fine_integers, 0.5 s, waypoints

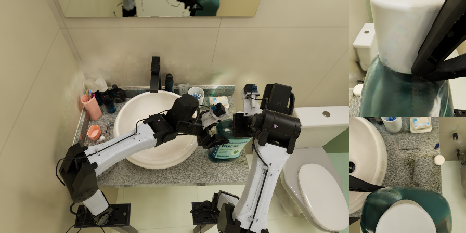R 203 -261 357, 55 6 -84, 1 -100 -6, 41. L 209 -221 295, 0 -93 -37, -99 -4 10, 70. Camera -144 -37 940, 55 -2 -84, -2 -100 1
20295,-26142,35742,-29528,144,-8800,4077,20900,-22052,29465,15455,-13932,9426,7004

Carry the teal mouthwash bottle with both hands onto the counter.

21312,-29327,28040,-29123,-1073,-10787,3080,21866,-25843,21608,15160,-13489,11079,2927
